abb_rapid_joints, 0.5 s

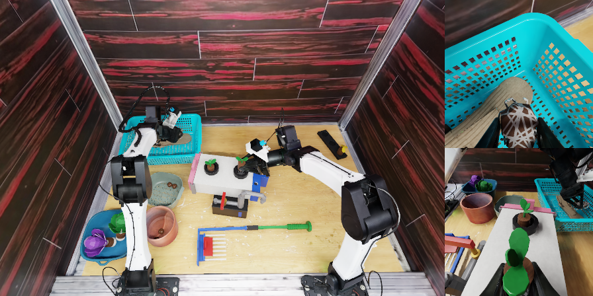R joints 19 105 76 -17 -62 -44, 363 -18 191, 1 94 -34, 100 0 2, 26. L joints 2 136 117 -31 22 23, 613 264 96, 61 -34 -71, -49 -87 0, 41. Camera -117 52 882, 63 0 -78, -1 -100 -1
T_ROB_R: MoveAbsJ [18.8,104.8,75.7,-17.0,-62.4,-44.1], vmax, fine, tool0;
T_ROB_R: g_MoveTo 26.3;
T_ROB_L: MoveAbsJ [2.2,136.4,117.5,-30.5,21.8,23.0], vmax, fine, tool0;
T_ROB_L: g_MoveTo 40.6;

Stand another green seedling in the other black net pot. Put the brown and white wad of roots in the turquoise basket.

T_ROB_R: MoveAbsJ [18.9,106.8,72.4,-13.3,-62.4,-44.0], vmax, fine, tool0;
T_ROB_R: g_MoveTo 0.2;
T_ROB_L: MoveAbsJ [2.0,140.1,111.0,-20.7,21.2,23.3], vmax, fine, tool0;
T_ROB_L: g_MoveTo 19.8;
